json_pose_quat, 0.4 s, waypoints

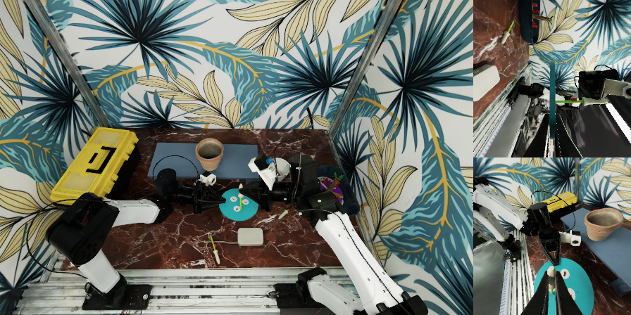R 233 -94 291, 27 89 -36, 89 -38 -27, 10. L 245 -26 198, -16 -99 -1, 18 -4 98, 6. Camera -115 -56 882, 62 -2 -78, -1 -100 2
{"right": {"position": [0.233, -0.094, 0.291], "rotation": [0.400, -0.727, -0.390, -0.399], "gripper": 0.010}, "left": {"position": [0.245, -0.026, 0.198], "rotation": [0.692, 0.711, 0.010, -0.123], "gripper": 0.006}}

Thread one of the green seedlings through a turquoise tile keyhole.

{"right": {"position": [0.230, -0.088, 0.304], "rotation": [0.410, -0.684, -0.401, -0.451], "gripper": 0.000}, "left": {"rotation": [0.693, 0.711, 0.009, -0.121], "gripper": 0.000}}
